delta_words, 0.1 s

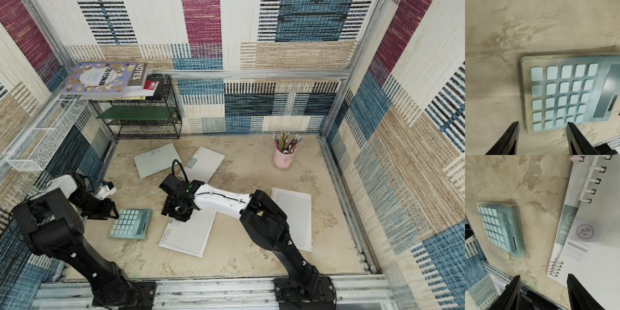R -243 815 360, -52 85 4, 85 53 -9, 51. L -491 847 367, 28 96 -2, 96 -28 -3, 50. Camera 905, 0 78 63, 100 0 0

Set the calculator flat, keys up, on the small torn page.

R left 48 down 8 away 3 tipaway 1 ccw 1 tipleft 5 close 1 L right 0
